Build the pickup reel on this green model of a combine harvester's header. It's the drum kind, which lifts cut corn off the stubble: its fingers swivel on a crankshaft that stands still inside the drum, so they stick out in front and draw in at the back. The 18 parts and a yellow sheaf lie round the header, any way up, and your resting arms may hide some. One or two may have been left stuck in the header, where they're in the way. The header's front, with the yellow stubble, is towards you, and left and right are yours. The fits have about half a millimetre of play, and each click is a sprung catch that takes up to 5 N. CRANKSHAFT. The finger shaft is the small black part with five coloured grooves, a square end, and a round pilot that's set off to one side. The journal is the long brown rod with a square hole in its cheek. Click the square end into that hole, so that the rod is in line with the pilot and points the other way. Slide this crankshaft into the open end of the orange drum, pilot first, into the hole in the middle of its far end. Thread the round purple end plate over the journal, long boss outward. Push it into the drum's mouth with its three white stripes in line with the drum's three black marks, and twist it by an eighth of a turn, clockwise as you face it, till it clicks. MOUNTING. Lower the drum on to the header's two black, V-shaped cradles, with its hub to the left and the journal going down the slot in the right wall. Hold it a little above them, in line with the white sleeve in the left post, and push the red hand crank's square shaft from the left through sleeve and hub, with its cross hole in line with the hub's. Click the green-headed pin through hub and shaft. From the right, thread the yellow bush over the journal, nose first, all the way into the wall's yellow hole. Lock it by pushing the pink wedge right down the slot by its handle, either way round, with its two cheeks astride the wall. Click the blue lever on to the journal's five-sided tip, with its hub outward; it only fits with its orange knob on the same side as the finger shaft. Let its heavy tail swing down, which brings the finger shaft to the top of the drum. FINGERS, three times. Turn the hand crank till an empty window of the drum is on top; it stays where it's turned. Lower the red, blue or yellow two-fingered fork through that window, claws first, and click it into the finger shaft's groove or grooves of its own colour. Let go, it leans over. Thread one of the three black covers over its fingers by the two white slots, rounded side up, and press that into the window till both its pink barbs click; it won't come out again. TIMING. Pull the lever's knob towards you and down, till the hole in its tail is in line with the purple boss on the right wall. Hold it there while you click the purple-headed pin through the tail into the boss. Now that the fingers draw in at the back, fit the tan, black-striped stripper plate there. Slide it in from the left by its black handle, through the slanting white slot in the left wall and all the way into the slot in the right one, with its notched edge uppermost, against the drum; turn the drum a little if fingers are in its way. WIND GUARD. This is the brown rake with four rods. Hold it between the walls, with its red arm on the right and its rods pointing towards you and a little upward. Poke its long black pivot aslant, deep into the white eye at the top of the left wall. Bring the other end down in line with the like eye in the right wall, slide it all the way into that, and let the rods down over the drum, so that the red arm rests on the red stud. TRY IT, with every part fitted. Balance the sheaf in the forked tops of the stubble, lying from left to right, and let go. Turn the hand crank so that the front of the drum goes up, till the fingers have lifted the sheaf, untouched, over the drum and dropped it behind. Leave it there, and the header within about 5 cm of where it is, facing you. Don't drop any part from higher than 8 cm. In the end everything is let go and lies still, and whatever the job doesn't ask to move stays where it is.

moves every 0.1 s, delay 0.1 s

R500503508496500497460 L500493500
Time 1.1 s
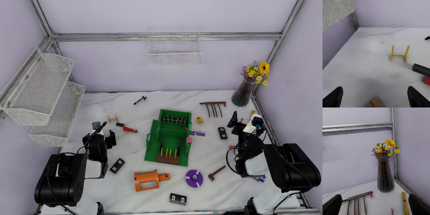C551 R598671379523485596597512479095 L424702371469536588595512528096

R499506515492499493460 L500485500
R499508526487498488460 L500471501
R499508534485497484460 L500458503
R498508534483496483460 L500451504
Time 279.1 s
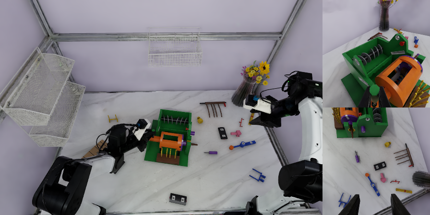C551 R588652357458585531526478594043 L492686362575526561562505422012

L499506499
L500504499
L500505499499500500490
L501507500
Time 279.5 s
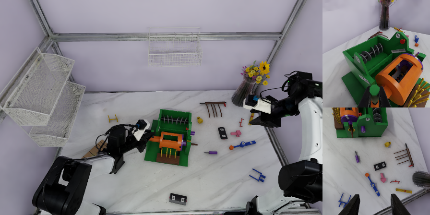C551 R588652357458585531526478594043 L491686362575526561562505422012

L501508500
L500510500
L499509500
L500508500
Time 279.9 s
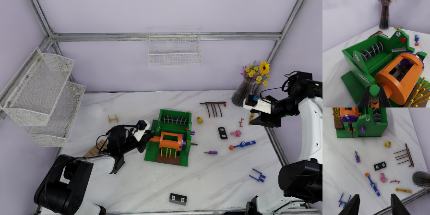C551 R588652357458585531526478594043 L492688362575526561562505422012

L500508499
L500509500
L499507501
L500505502500500500490
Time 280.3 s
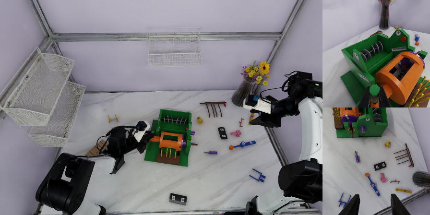C551 R588652357458585531526478594043 L492689362575526561562505422012

L500503502
L500503501
hold
hold
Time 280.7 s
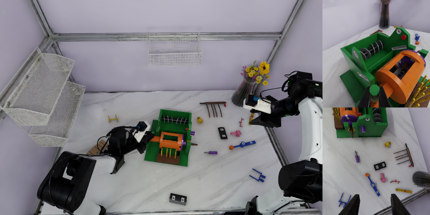C551 R588652357458585531526478594043 L492690362575526561562505422012

hold
hold
hold
hold
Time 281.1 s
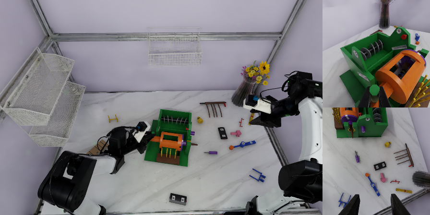C551 R588652357458585531526478594043 L492690362575526561562505422012

hold
L500503499499500500490
L500507498
L500509498
L500509499
L499508499
L499508499
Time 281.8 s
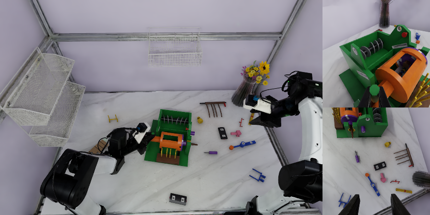C551 R588652357458585531526478594043 L492693362575526561562505422012

L499508498498499501490
L499509498496499502490
L498512497494499502490
L497515497492499503490
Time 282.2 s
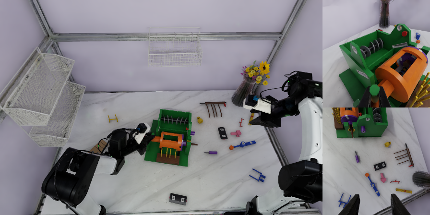C551 R588652357458585531526478594043 L492693362575525561562505422012

L496518496491499503490
L497518496491499503490
L497517495491499503490
L498517495491499503490
L498517495491499503490
L497517495491499503490
L497517496491499503490
L497517496491499503490
L498516496492499503490
L498515496492499503490
L497515496493499503490
L497515496493499503490
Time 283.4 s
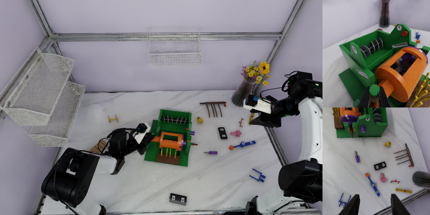C551 R588652357458585531526478594043 L492693362575526561562505422012

L497515496493499503490
L497515496493499503490
L498511497495499502490
L499506498497500501490
L499502499498500501490
L500499500500500500490
L500499499499500500514
L500500499499500500512
L500500499499500500510
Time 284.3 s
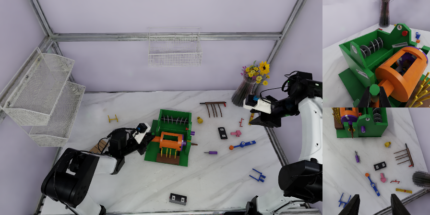C551 R588652357458585531526478594043 L492693362575527561562504422018

L500495501
L500495501
L500495501
L498492499
L495489497
L490485494
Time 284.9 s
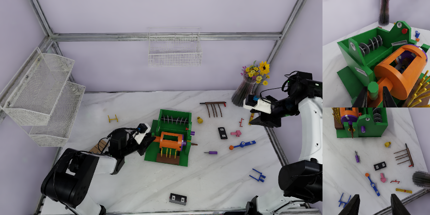C551 R588652357458585531526478594043 L491694361575529560562503421023

L487479491503500499500
L485473490504501499500
L485470488505502499500
L491477491505502499500
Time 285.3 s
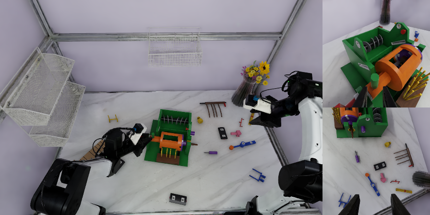C551 R588652357458585531526478594043 L486689358574529561563502423023

L496487493504502500500
L501495496503503500500
L501494499503502500500
L501491500505502499500
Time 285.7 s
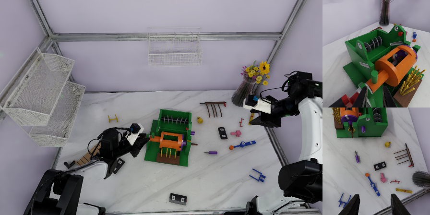C551 R588652357458585531526478594043 L485688356574530560563501422023

L501489502505501499500
L501489502506501499500
L501489502505501499500
L500490503505501499500
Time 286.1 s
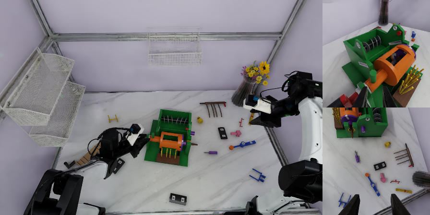C551 R588652357458585531526478594043 L485688356575529560562502421023

L500492502504500499500
L500494502
L500497501
hold
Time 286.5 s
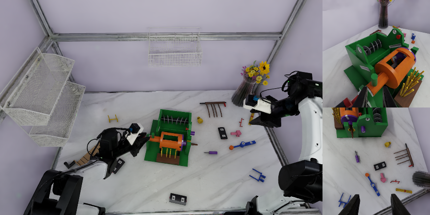C551 R588652357458585531526478594043 L485685356575526561562505421023

hold
hold
hold
R499505506500502500500
R499510512499504500500
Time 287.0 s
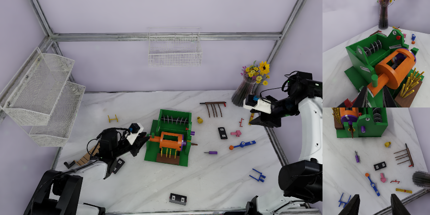C551 R588652357458585531526478594043 L485685356575526561562505421023

R498520522498509500500
R497526530498512500500
R497523528498511500500
R497524531499513500500
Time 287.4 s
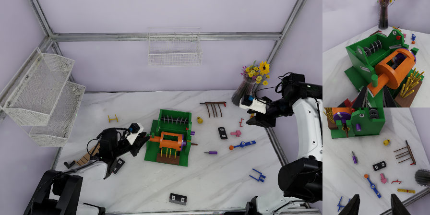C551 R588658362460586531532481593043 L485685356575526561562505421023

R496526535500515500500
R493531537499516500500
R491532539500518501500
R491532540501519501500
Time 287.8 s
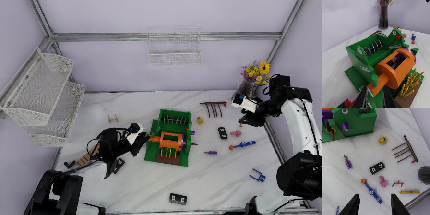C551 R585667369464587534542483589043 L485685356575526561562505421023

R491530538502519501500
R489530538503520502500
R487531538504521503500
R487528534505520504500
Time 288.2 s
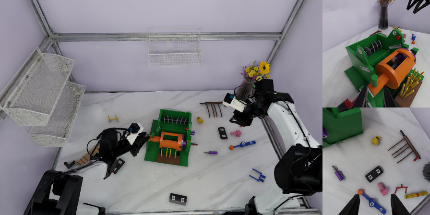C551 R581679378470587538558485580043 L485685356575526561562505421023

R484527534506520505500
R483527534507521506500
R484522531507519506500
R481524529507521507500
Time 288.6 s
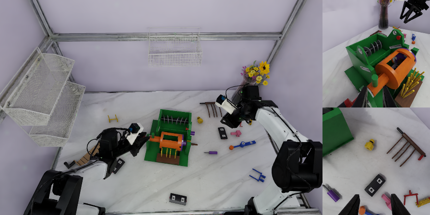C551 R575690384473586544571487569043 L485685356575526561562505422023

R479524528508522509500
R482519525508519508500
R479520523509520510500
R479518522510522511500
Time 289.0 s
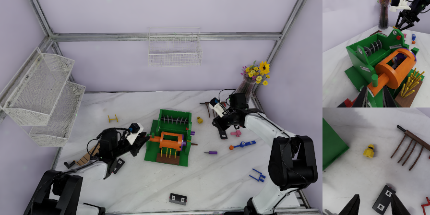C551 R569699387476583550582490556043 L485685356575526561562505422023

R482513519509518510500
R482511517509517510500
R485507517510516510500
R484507514510516510500
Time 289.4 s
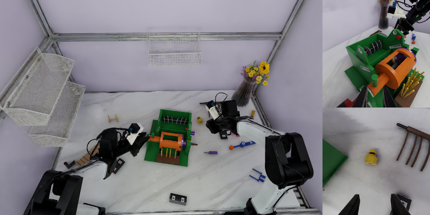C551 R564705388477579557590495542043 L485685356575526561562505422023

R487505513508512508500
R490502515507509507500
R493500518507507505500
R494502516506506504500
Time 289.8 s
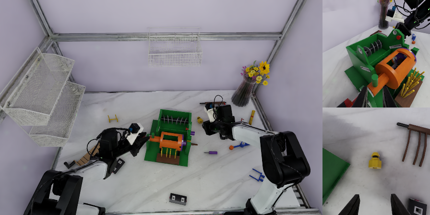C551 R560708389477576560594500535043 L485685356575526561562505422023

R493504513505505503500
R493504513505504502500
R494504513504503502500
R495505513504502501500
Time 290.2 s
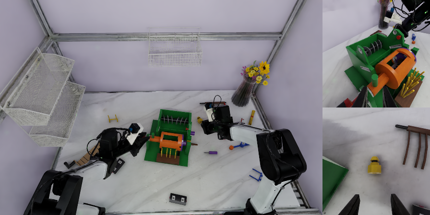C551 R559710391478575562595502532043 L485685356575526561562505422023

R496502512504502501500
R496497511504501501500
R496494511505501501500
R496494511505501501500
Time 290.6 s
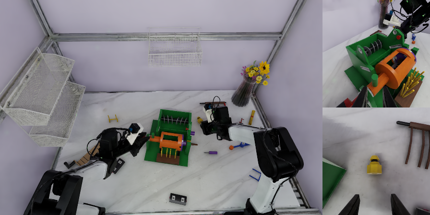C551 R559712392478575562595502532043 L485685356575526561562505422023

R496494511505501501500
R496494510505501501500
R496495509504501500500
R497495507503501500500
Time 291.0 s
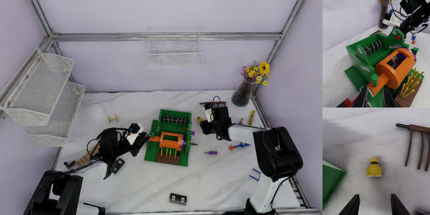C551 R559712393478574564595502531043 L485685356575526561562505422023

R498495505
R499496504
R500497502
hold
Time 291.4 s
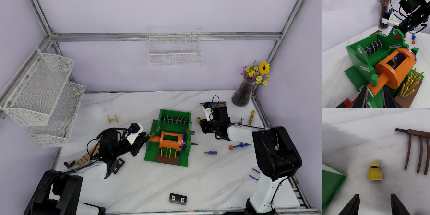C551 R558711395478572565595501531043 L485685356575526561562505422023

hold
hold
R498507505
R496512509
R496512509
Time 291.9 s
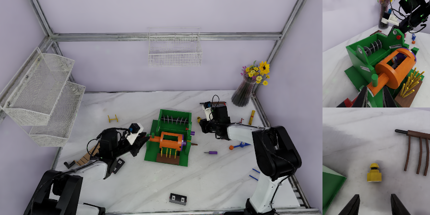C551 R558712395478573565595501531043 L485685356575526561562505422023

R496512508
R497507509
R497506510
R497506509
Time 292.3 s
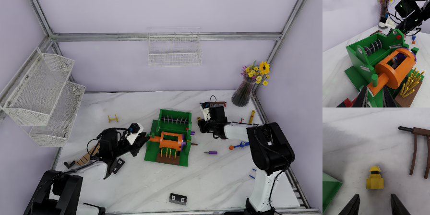C551 R557716398478573565595501531043 L485685356575526561562505422023

R498506507
R498506507
R499504505
R499504505
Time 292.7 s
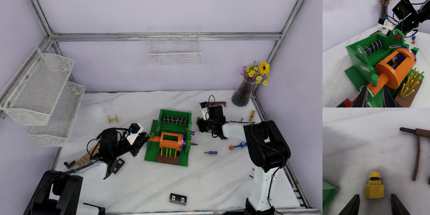C551 R556718400478573565595501531043 L485685356575526561562505422023

R498505505
R499505504
R499504502
hold
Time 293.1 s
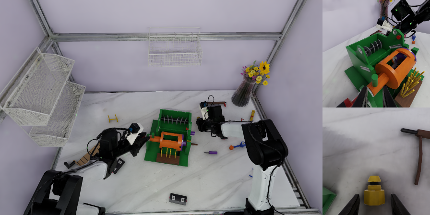C551 R556719402478573565595501531043 L485685356575526561562505422023

hold
hold
R500501499499500500460
R500501499499500500460
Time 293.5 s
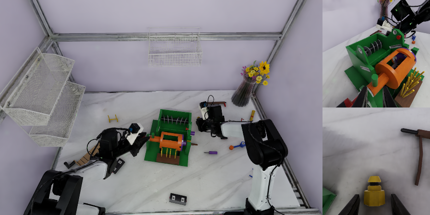C551 R555719402478573565595501531027 L485685356575526561562505422023

R500501499499500500473
R500501499499500500473
R500502499499500500473
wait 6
R501493498
R501486496
R500474492499498499490
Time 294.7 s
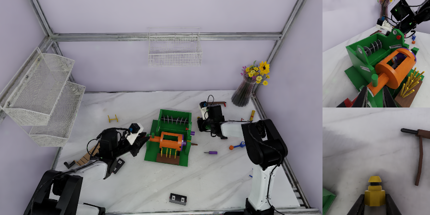C551 R555719402478573565595501531027 L485685356575526561562505422023

R499461488499496499490
R494445478499489497490
R489434472499483496490
R493444466497477494490
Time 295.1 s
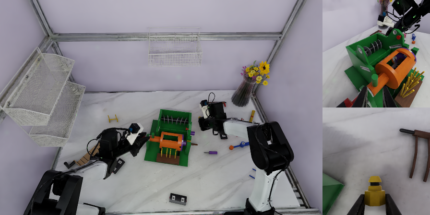C551 R556711398478576561594500534027 L485685356575526561562505422023

R499462461493474492490
R511486459490473491490
R519501458488472491490
R526505460490471493490
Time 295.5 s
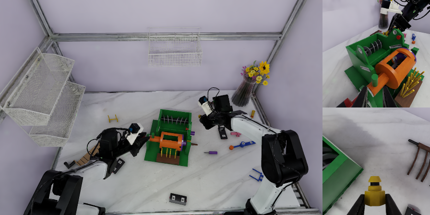C551 R555700389470581551584497554027 L485685356575526561562505422023

R525503462492470495490
R522499462495468499490
R520497462497467502490
R517494462499468506490
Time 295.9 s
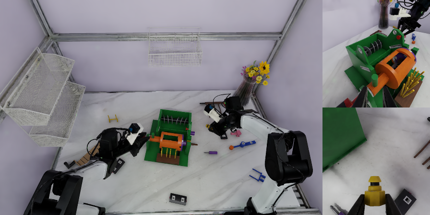C551 R566705378464588531566501575027 L485685356575526561562505422023

R515492461500468508490
R510489460503469511490
R507487459504470514490
R498485459507471517490
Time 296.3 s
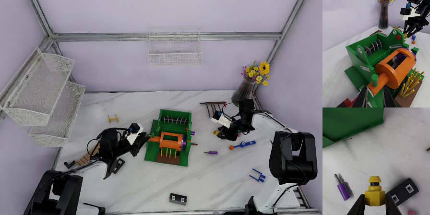C551 R573705370452585521545504589027 L485685356575526561562505422023

R489485457508473519490
R471490459508477518490
R457493463506482516490
R457493471506487513490
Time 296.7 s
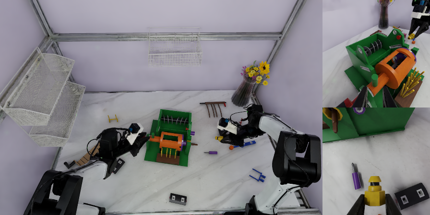C551 R572704362440578514528504596027 L485685356575526561562505422023

R459493480506491511490
R467494485505495509490
R473495487503497508490
R481493490502499507490
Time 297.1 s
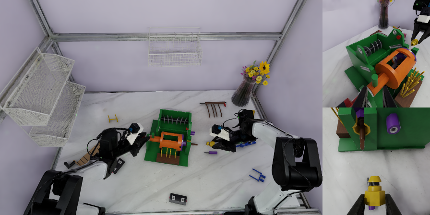C551 R560705356433574511517501599027 L485685356575526561562505422023

R483493491501500507490
R485493491500500507490
R484494489500499506490
R484494489500499506490
